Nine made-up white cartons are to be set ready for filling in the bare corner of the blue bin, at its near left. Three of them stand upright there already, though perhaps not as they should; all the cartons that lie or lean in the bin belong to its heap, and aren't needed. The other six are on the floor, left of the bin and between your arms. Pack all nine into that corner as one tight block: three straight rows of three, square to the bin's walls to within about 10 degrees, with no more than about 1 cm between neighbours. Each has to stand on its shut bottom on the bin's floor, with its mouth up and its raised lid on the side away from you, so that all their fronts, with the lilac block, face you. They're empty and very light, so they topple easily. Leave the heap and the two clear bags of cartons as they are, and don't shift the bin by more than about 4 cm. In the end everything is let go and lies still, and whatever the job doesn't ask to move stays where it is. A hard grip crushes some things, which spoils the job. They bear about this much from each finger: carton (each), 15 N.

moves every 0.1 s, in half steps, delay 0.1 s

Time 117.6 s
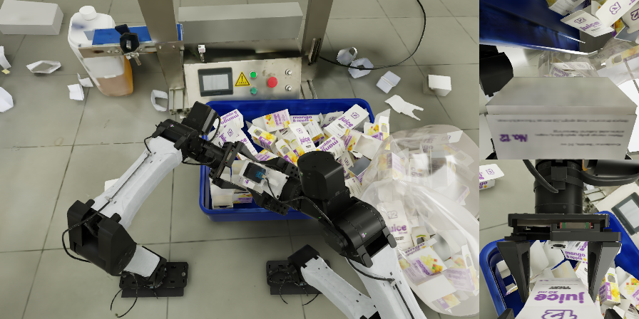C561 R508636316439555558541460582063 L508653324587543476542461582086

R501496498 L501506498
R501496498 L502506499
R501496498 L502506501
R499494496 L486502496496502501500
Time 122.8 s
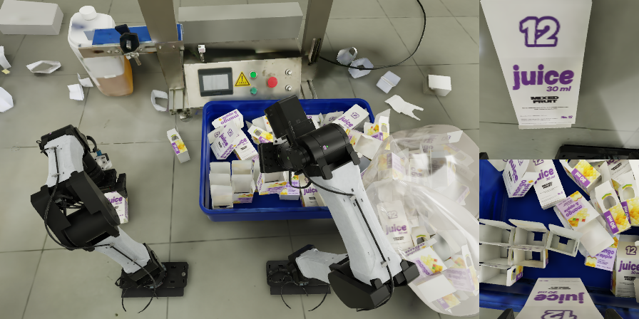C561 R523643332489589544598503518063 L401693321510596474597496523094

R513508502498508492500 L483504490495500505500
R513506502498506492500 L487504491495500505500
R513506502498506494500 L487504489495500505500
R511506501498504494500 L487504489493500506500
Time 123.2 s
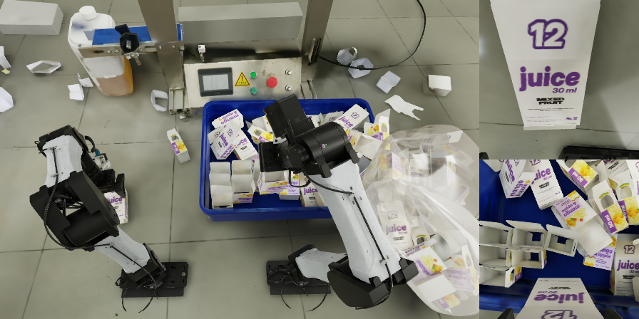C561 R523643333491589544599502516063 L400693321510596475597496522094

R506504500 L489502491495500504500
R504504501 L494502493
L498502494
hold
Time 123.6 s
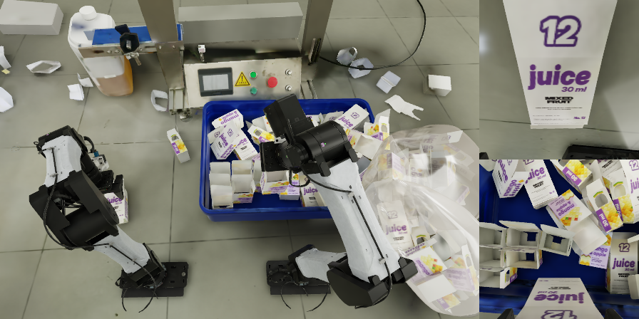C561 R525644333493590544599500514063 L399694320508596473597499522094

hold
hold
R494518516498500501500 L499514498502500501500
R487536533496500499500 L498528499505500503500
R485564535498500501500 L501546489
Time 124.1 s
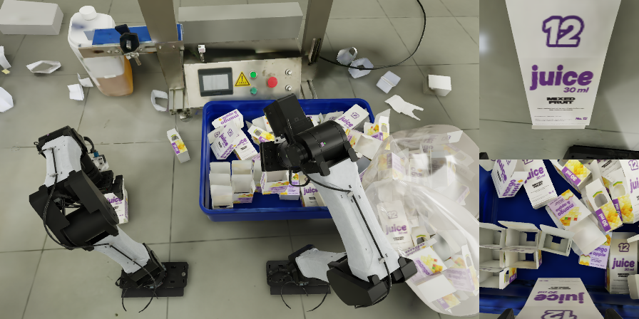C561 R525645334494590543599500514063 L398695320507596473598499522094

R484580530 L503556482
R489556520505498505500 L501538489
R493542510510498507500 L500536492505500505500
R496542507512500507500 L498540492508500506500
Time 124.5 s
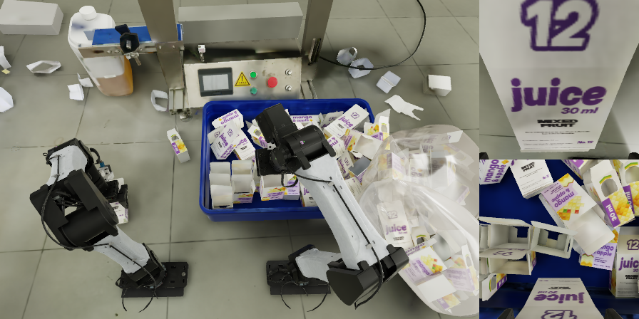C561 R524659336497593538599498513063 L400703316509595471597498522094

R496548487506502507500 L502544485505500503500
R495540476504504505500 L504538484
R469522486508504506500 L498518499505500505500
R445512497510504507500 L497506505505502505500
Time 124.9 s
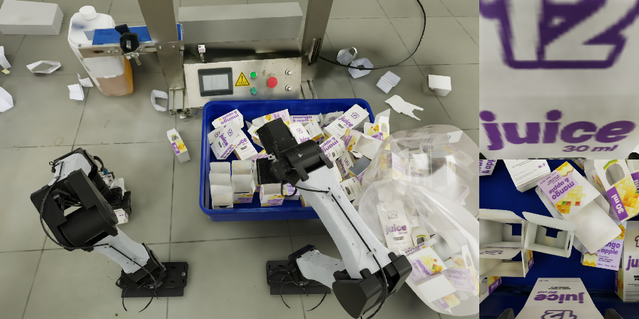C561 R525667333497593538599498512063 L401710313510595470597497523094

R431524507508504514500 L497498505505500505500
R435542512505508517500 L499498502
R459538510504508513500
R460534507504508513500 L502496499
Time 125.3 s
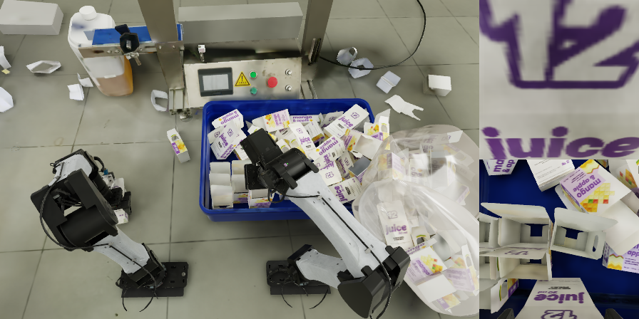C561 R516672332494592539599502511063 L400711314508595471597498523094

R460528507504508515500 L502496499
R466524505503506512500 L502496499
R473526506502504508500 L501496502
R474526505502502508500
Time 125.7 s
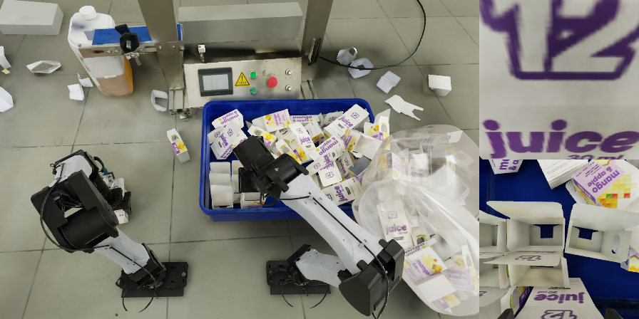C561 R512676332491591540599506508063 L400711314508596472597499523094

R476528505
R478526504
R481522507501500502500
R483520507
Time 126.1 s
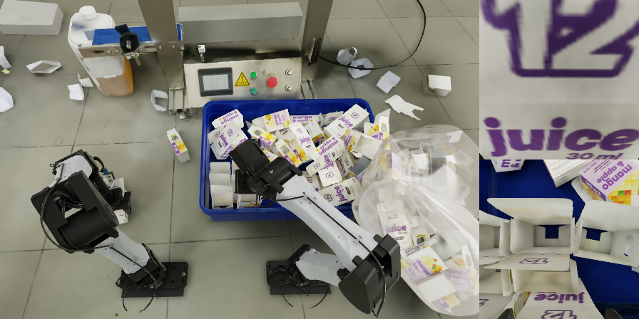C561 R510680332490591539599507507063 L400711314507596472597499523094

R488520503
R492520500
R496518499
R496514499
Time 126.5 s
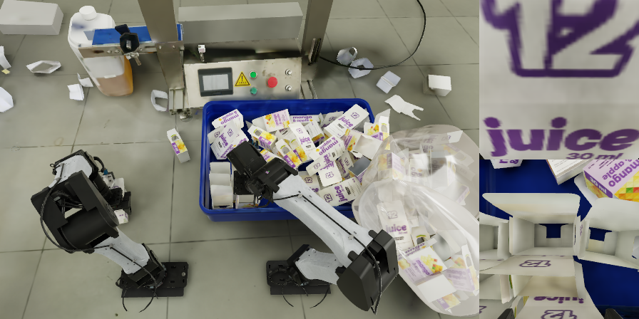C561 R509683333491592539600507507063 L400711314507596472597499523094

R496508499
R496502499
R494500500
R496500499
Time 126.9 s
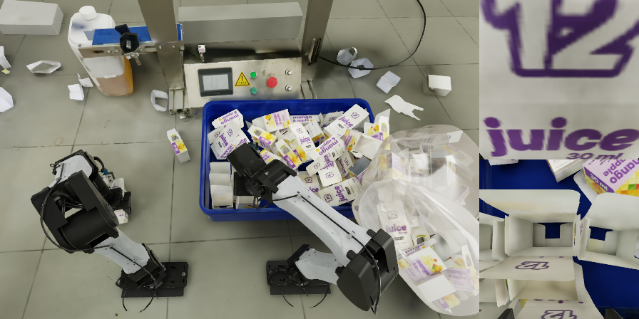C561 R509685333491592538600507507063 L400711314507596472597499523094

R496500499
hold
hold
R498496501
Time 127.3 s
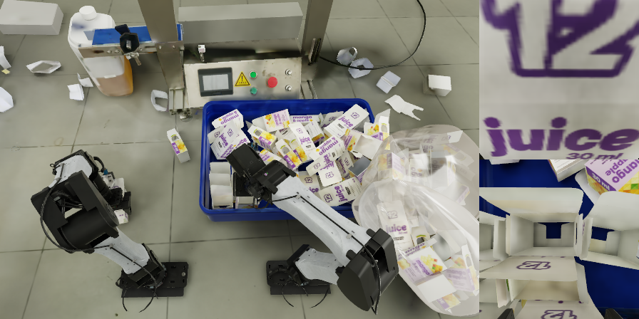C561 R509685332491592539599507507063 L400711314507596472597499523094

R501496502
hold
hold
hold
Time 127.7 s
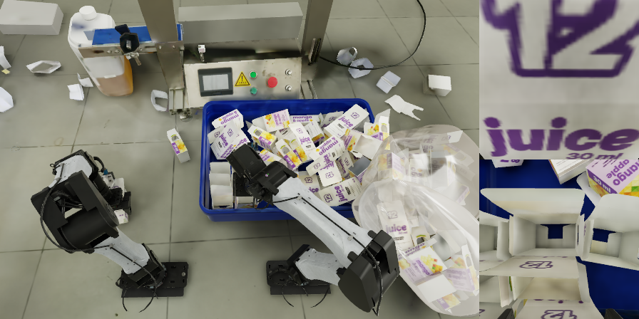C561 R508685333490591540599508507063 L400711314507596472597499523094

hold
R500500500498500499506 L500500500500500500472
R500500500498500499506 L500500500500500500472
R500500500499500498505 L500500500500500500484
hold
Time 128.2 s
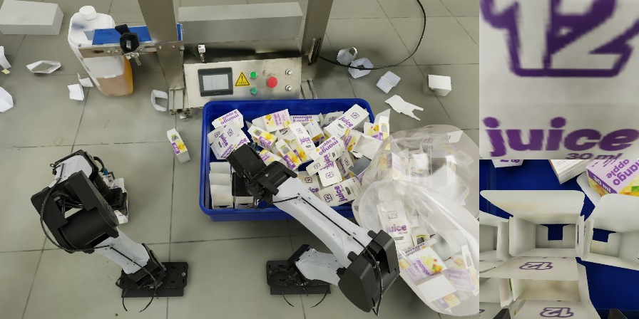C561 R508685333490591540599508507069 L400711314507596472597499523068

hold
hold
R501494496497500497500
R502490493495500497500
R502474491495500495500
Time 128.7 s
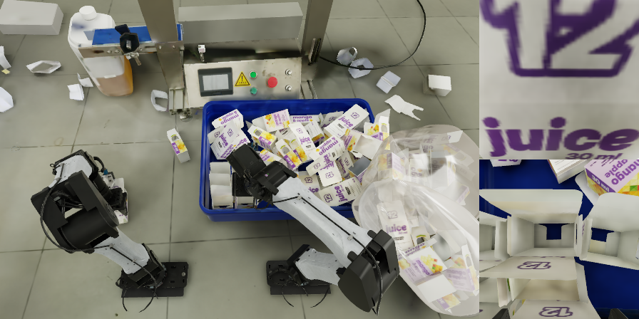C561 R509685332491591539599507507069 L400711314507596472597499523068

R500464492
R498446492 L503490495498500499500
R498436492495498497500 L507480490495500495500
R491432496498490501500 L508462491496502495500
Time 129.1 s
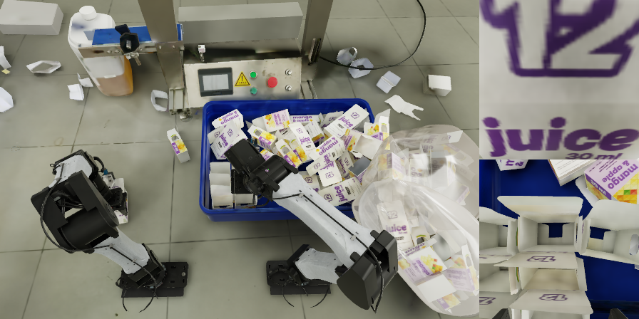C561 R508678332491592539599506508069 L400710313508596472597499523068

R484436501499482502500 L508446491
R473448501499472504500 L511442501503508495500
R464454504498466507500 L515446508508514491500
R455458509498458509500 L523456514511522487500
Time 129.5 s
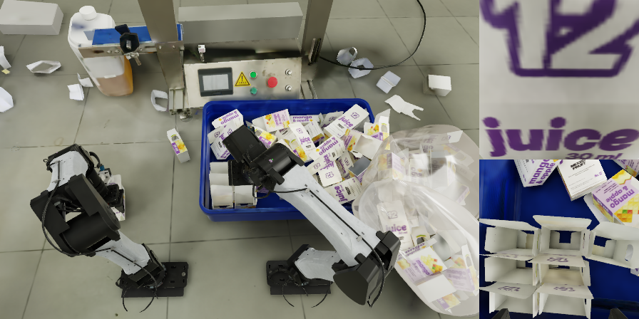C561 R505667334486590541599508515069 L400703314508596473598499522068

R451460512499454513500 L528464519514528484500
R448464515502450514500 L534468526519534480500
R444466516504446515500 L536472531524536481500
R437466518507444517500 L539476535525540478500
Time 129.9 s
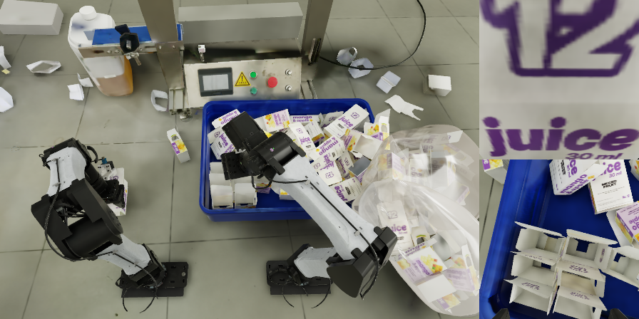C561 R499661337475589537594512533069 L403697317510597478599492510068

R432466524508442521500 L541478540527542478500
R430466526510440522500 L543482542529544477500
R430468526511440524500 L544484544531544477500
R429470527511438524500 L546486545533546478500
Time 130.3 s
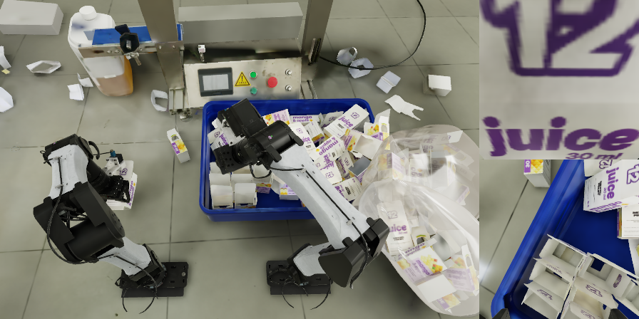C561 R492658340462587532582516555069 L407695321516598486598483489068

R428470525512438526500 L545486549535548477500
R428472525514438527500 L544488554537548477500
R431474522514438527500 L545490556539548476500
R431476522515438529500 L545490556539546476500
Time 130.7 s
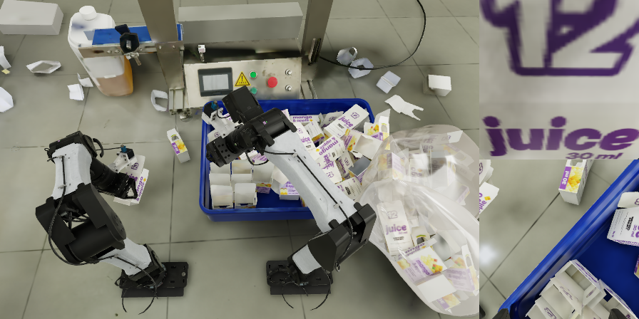C561 R483656345448582523564520574069 L413694326524597494591475466068

R431478522515438529500 L546492558539548476500
R435482519515438529500 L547494555539548476500
R436482516515438529500 L548498557539548476500
R437484514515440531500 L549502555537546475500
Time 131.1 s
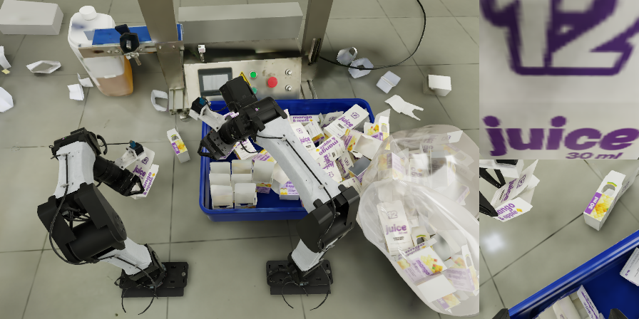C561 R475656349436576511541521589069 L419692332532595503579475444068

R441486511513440532500 L548504553537546475500
R443492506511442532500 L548504553537546475500
R447494503511444532500 L548504551537546475500
R449500498509446531500 L547504549535544476500
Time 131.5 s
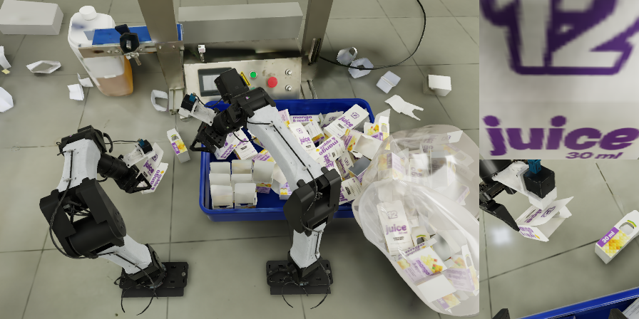C561 R467656353428569499516518597069 L425693337542590507562477425068

R451500497509448531500 L545504548535542476500
R455502496508452529500 L544502544533538476500
R459504493506458527500 L540502538531534477500
R470500488502468522500 L532502531524526481500
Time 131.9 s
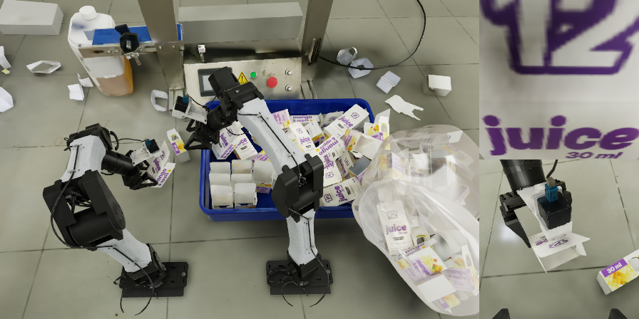C561 R460659356423562487493512599069 L430694342551585509544482412068

R474496489500474521500 L529502527520522484500
R478496490499478519500 L526500526518518484500
R477498492499478519500 L526502524516516485500
R480500489496482516500 L523502521515514485500
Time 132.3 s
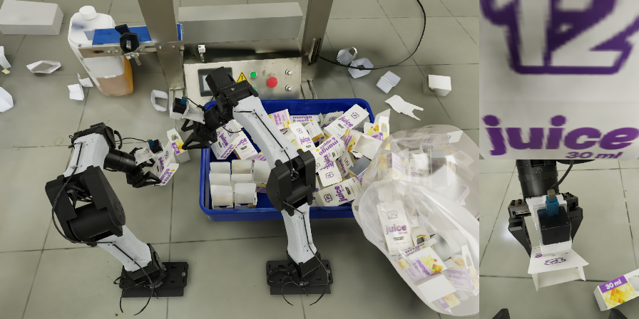C561 R457660356421559482483507598069 L433695344556582509534487407068

R480502489494484514500 L520502519513512488500
R480502487494484514500 L518502520511510488500
R478502488494484514500 L518502520509510489500
R480502487494486514500 L518504518507506490500
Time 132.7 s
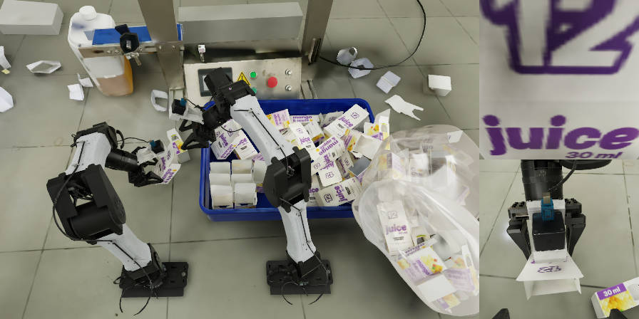C561 R456662357421557479478505597069 L435695345558581509529489405068

R483498484493488512500 L515504515507504490500
R487494485493490510500 L512502513505504490500
R487492485491492511500 L511502509505502490500
R489494484491492511500 L511504509504502491500
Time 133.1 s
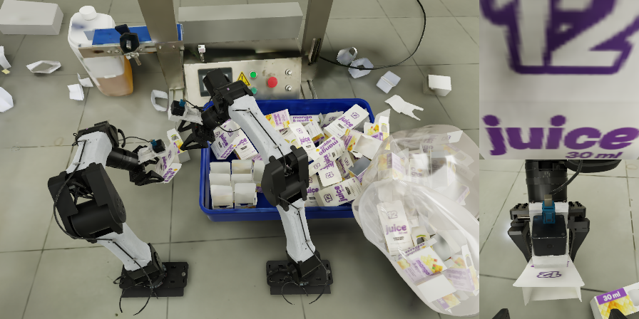C561 R455662357421557478476504597069 L435695346559580509528491404068

R489494484490494509500 L511504509504502491500
R490496486492494509500 L509504508504502491500
R493500490493496506500 L506502507502502493500
R496500493495498504500 L505500503
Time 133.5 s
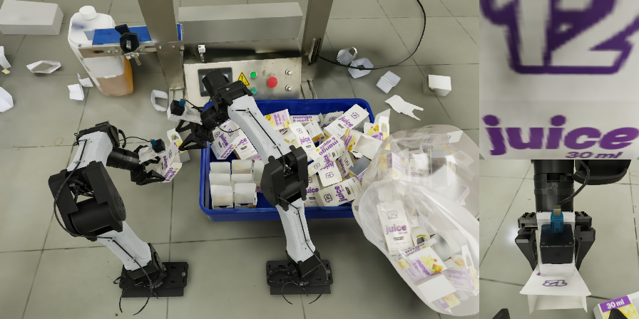C561 R454661356419554475473505596069 L436695347561578510527491404068

hold
R502504499
R502506499
R502506501
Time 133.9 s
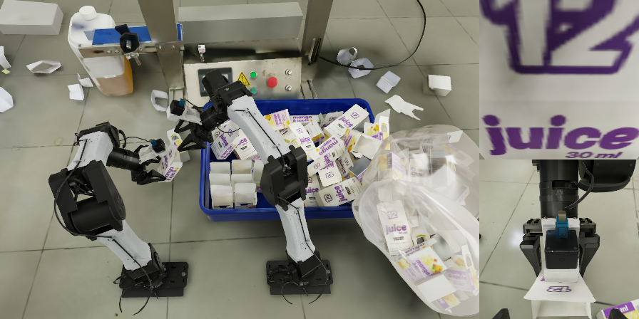C561 R453661355419552473472507596069 L437695347563577510526491404068

R501504502
hold
hold
hold
R493504506504500501525
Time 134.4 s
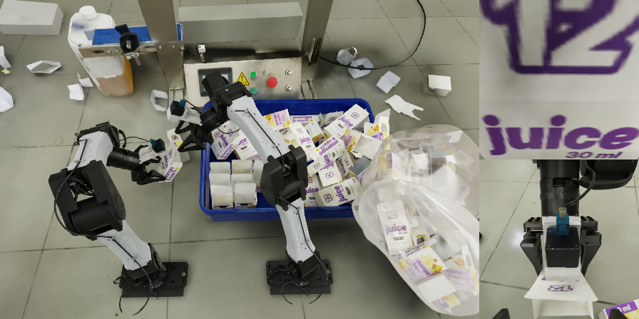C561 R454662355419552473472507596069 L437695347563577510526491404068

R486508508507502502525
R478522502505502503513
R474528497
R480512495507502502500
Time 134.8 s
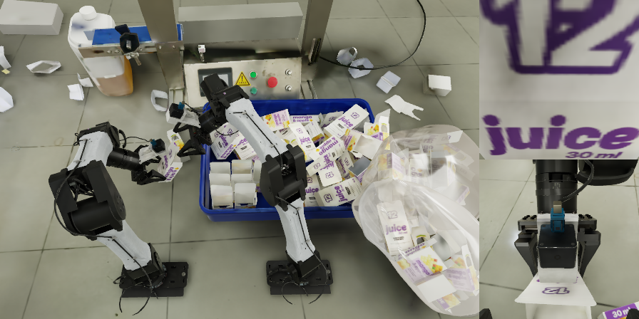C561 R452666355419552472472508596094 L437695347563577510526491404068

R483496499510502505500
R488490501509502504500
R491486498509502504500
R491482496511502503500
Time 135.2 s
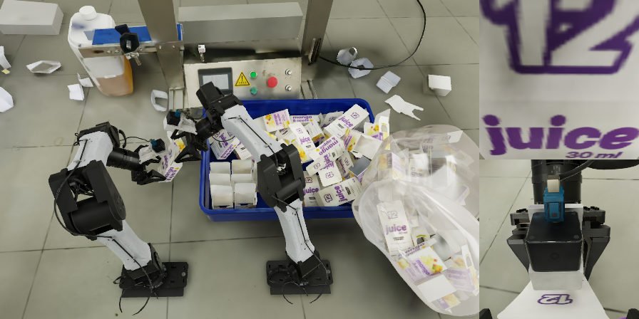C561 R449671354419551471472509595094 L437695347563577510526491404068

R495482495509502502500
R496480495509502502500
R497476497509502502500
R498482494509502502500
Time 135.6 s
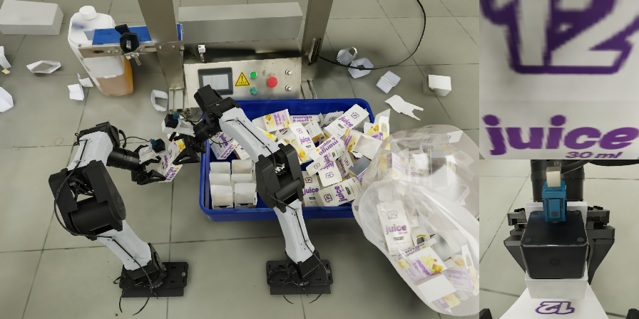C561 R447674353419551470471510595094 L437695347563577510526491404068

R499480496509502502500
R499476498509502502500
R500468500511502501500
R502466501511502501500
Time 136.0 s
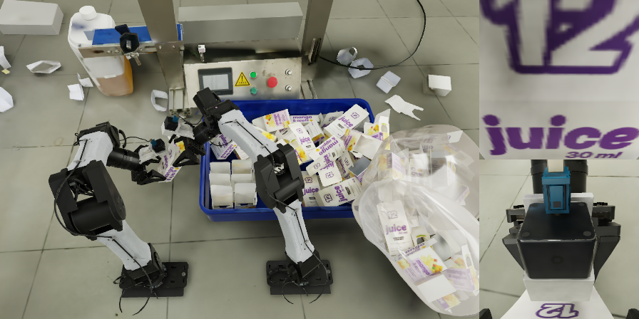C561 R447675352419551470471510595094 L437695347563577510526491404068

R502468501511502501500
R502466501511502501500
R502468501509502502500
R500474500507502502500
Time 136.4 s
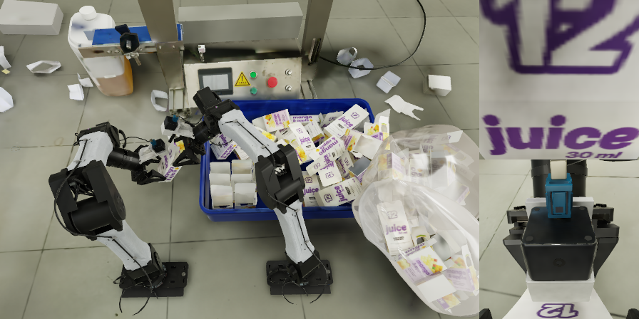C561 R447674353419552471471508595094 L437695347563577510526491404068

R500484500
R499494502
hold
R499502502
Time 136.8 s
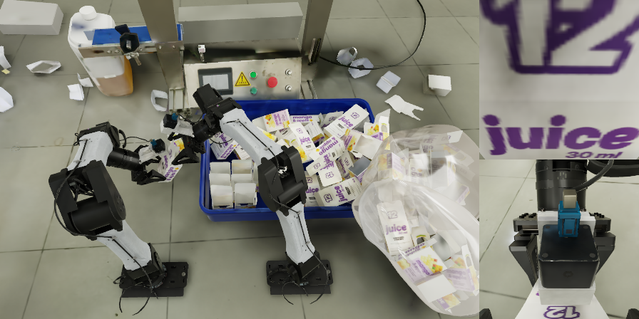C561 R447671352419552473472506596094 L437695347563577510526491404068

R499504502
R499504502
R499504502
R500504500
R500504500
R500504500
R500504500
R500504500500500500467
R500504500500500500467
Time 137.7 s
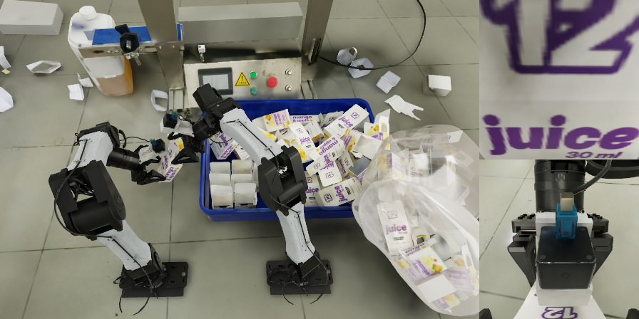C561 R447671353419552473472505596086 L437695347563577510526491404068

R500504500498500499483
R500504500
R500504500
R500504500
R500504500
R500504500
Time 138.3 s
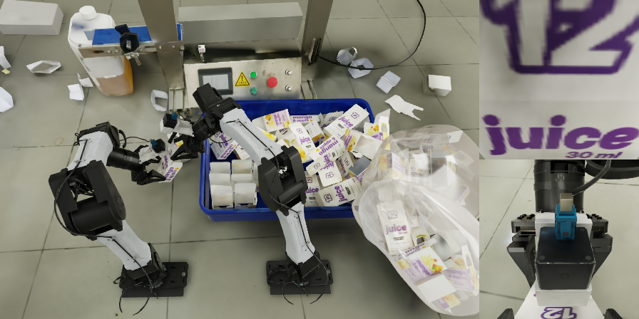C561 R447671353418552474472505596063 L437695347563577510526491404068

R500504500
R500504500
R500504500
R500504500
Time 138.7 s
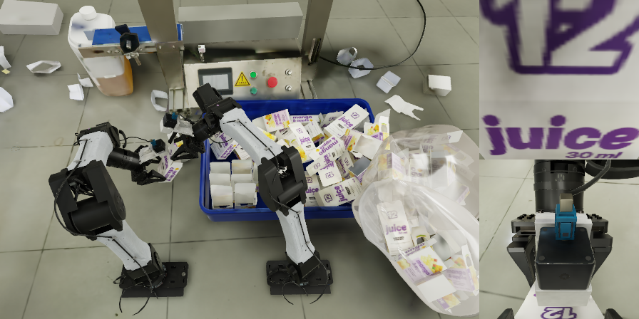C561 R447671352419552473472506596063 L437695347563577509526491404068

R500504500
R500504500
R500504500
R500504500
R500504500
R500504500
R500504500
L499500502502500501527
L499500502500500500527
L500500500500500500515
hold
